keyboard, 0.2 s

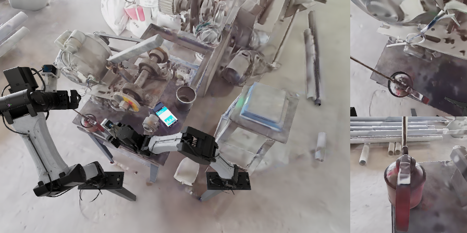R -311 832 379, -83 26 49, 50 -2 87, 50. L -408 612 410, 1 78 63, 100 -1 0, 95. Camera 978, 1 88 48, 100 -1 0

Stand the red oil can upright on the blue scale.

R> x1
